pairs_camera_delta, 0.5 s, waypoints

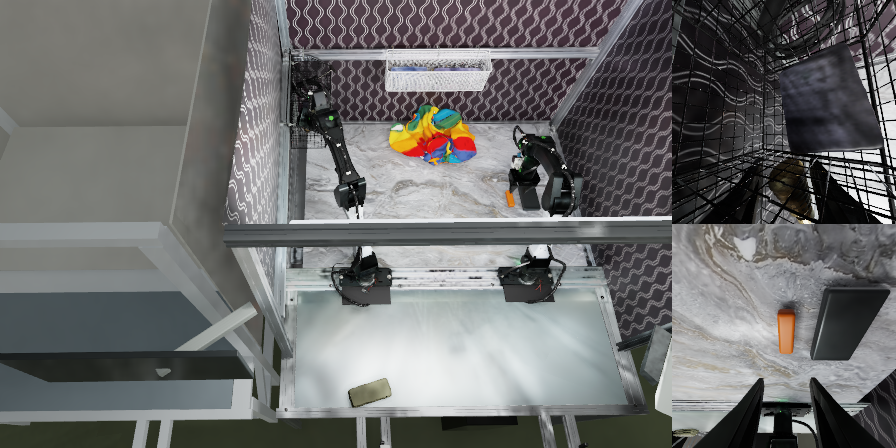R 720 -134 1756, 0 61 79, 100 -1 1, 48. L -114 -381 1651, -42 -16 90, 87 21 44, 47. Camera 1592, 0 -46 -89

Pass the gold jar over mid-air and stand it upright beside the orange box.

R: grip=+1 | L: grip=-9
